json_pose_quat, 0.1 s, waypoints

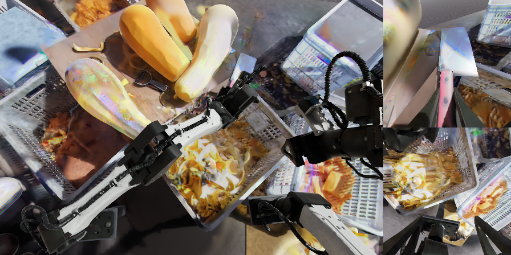R 171 -323 160, 19 4 -98, 23 -97 0, 94. L 447 -218 -14, 80 -28 -54, -43 -88 -18, 24. Camera 90 -7 611, 31 -6 -95, -7 -100 4
{"right": {"position": [0.171, -0.323, 0.160], "rotation": [0.012, -0.989, -0.114, -0.096], "gripper": 0.094}, "left": {"position": [0.447, -0.218, -0.014], "rotation": [0.027, 0.844, -0.239, 0.479], "gripper": 0.024}}

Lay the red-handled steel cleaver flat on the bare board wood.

{"right": {"position": [0.171, -0.324, 0.160], "rotation": [0.007, -0.988, -0.119, -0.095]}, "left": {"position": [0.462, -0.199, 0.005], "rotation": [0.035, 0.841, -0.243, 0.482], "gripper": 0.000}}
